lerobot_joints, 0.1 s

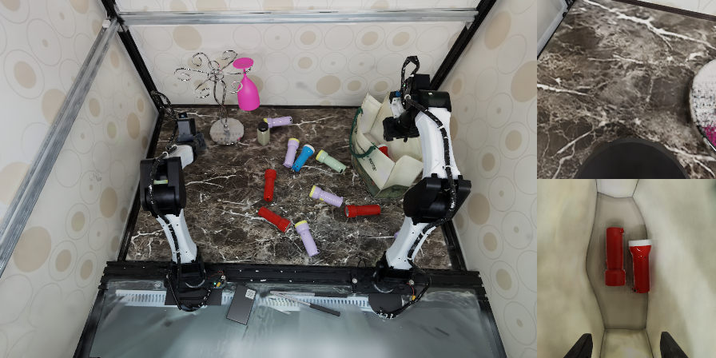R joints -4 110 117 -78 2 -12, 422 -337 227, 33 -5 -94, 12 -99 9, 52. L joints 4 113 70 -1 -10 -9, 505 380 69, 68 23 -70, 31 -95 -1, 40. Camera -178 44 985, 49 3 -87, 3 -100 -2
{"right_j1.pos": -3.5, "right_j2.pos": 109.9, "right_j3.pos": 117.5, "right_j4.pos": -78.2, "right_j5.pos": 1.9, "right_j6.pos": -12.1, "right_grip.pos": 55, "left_j1.pos": 4.1, "left_j2.pos": 112.6, "left_j3.pos": 69.5, "left_j4.pos": -1.1, "left_j5.pos": -9.6, "left_j6.pos": -8.5, "left_grip.pos": 42}

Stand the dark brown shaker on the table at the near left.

{"right_j1.pos": 0.5, "right_j2.pos": 103.3, "right_j3.pos": 118.9, "right_j4.pos": -80.1, "right_j5.pos": 2.1, "right_j6.pos": -8.9, "right_grip.pos": 55, "left_j1.pos": 3.2, "left_j2.pos": 97.8, "left_j3.pos": 59.8, "left_j4.pos": -1.3, "left_j5.pos": -10.4, "left_j6.pos": -8.9, "left_grip.pos": 0}
